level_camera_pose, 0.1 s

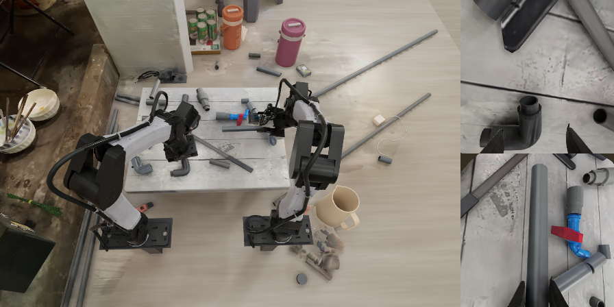R 121 804 537, -59 76 26, -3 -35 94, 21. L -147 837 432, 6 99 10, 97 -8 24, 54. Camera 1177, 1 88 47, 100 -2 0
R530701384441576526497465594021 L463709358506599510597492524054

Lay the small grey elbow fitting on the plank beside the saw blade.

R529698384438573528498463593008
